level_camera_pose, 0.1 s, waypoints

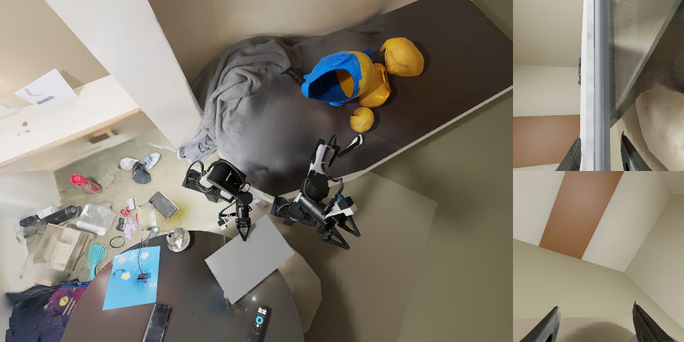R 284 815 79, 67 -17 -72, -71 -45 -55, 66. L -55 1207 123, 7 17 -98, -12 98 16, 35. Camera 1223, 0 94 34, 100 0 0
R571704270567483428429455445066 L486802281507517402488598516035

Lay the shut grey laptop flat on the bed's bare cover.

R569695267567483428429455445067 L486801281507516402488598516000
